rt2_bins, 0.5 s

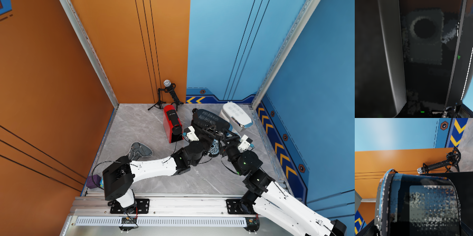R 265 -164 290, 95 32 0, -1 2 -100, 82. L 280 -119 292, 81 -59 -1, -1 -4 100, 86. Camera -123 45 896, 63 1 -78, 1 -100 -1

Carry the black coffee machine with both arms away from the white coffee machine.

0 96 159 118 124 140 113 142 97 159 121 124 139 110 132
